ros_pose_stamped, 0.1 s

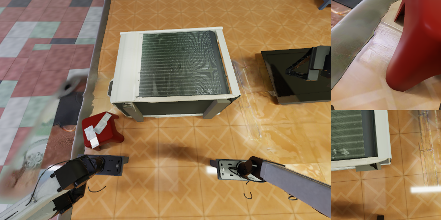R 271 -357 636, 45 0 -90, -3 -100 -1, 92. L -11 516 122, 76 36 -54, 51 -84 17, 92. Camera 62 9 890, 34 3 -94, 3 -100 -2
right_pose: {position: {x: 0.2707, y: -0.3569, z: 0.6360}, orientation: {x: -0.973, y: 0.014, z: -0.229, w: 0.003}}
right_gripper: {position: 0.0922}
left_pose: {position: {x: -0.0107, y: 0.5165, z: 0.1217}, orientation: {x: -0.832, y: -0.276, z: -0.477, w: 0.058}}
left_gripper: {position: 0.0922}

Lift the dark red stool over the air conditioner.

left_pose: {position: {x: 0.0004, y: 0.5164, z: 0.1075}, orientation: {x: -0.811, y: -0.280, z: -0.508, w: 0.070}}
